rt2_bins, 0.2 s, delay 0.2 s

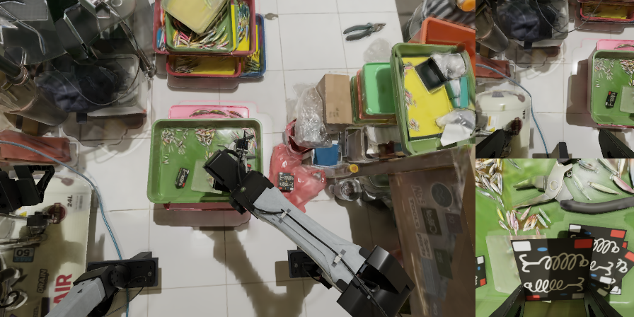R 278 -29 55, 22 18 -96, -21 -95 -22, 58. L 280 354 314, 50 1 -87, 1 -100 -1, 92. Camera 217 -33 726, 17 -4 -98, -5 -100 3

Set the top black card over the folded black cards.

0 127 131 130 131 117 154 104 129 124 126 125 130 127 0
